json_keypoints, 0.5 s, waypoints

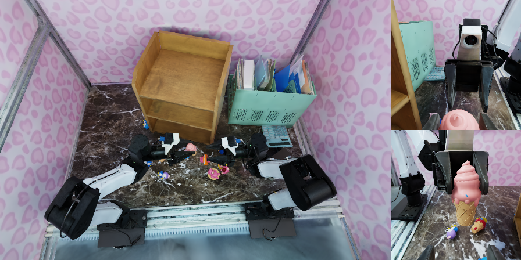R 203 -67 190, 0 100 0, 100 0 0, 47. L 213 7 230, 8 -100 -2, -100 -8 3, 37. Camera -110 2 972, 47 -2 -88, -6 -100 -1
{"right": {"points": [203.3, -187.1, 189.9, 169.8, -67.1, 190.2, 237.1, -67.2, 190.2]}, "left": {"points": [203.3, 126.3, 231.6, 184.5, 4.5, 230.7, 241.0, 9.0, 228.7]}}

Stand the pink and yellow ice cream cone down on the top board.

{"right": {"points": [203.1, -186.4, 190.0, 169.8, -66.2, 190.2, 237.7, -66.6, 189.9]}, "left": {"points": [187.1, 177.7, 329.7, 272.5, 95.1, 310.6, 284.9, 110.7, 308.8]}}
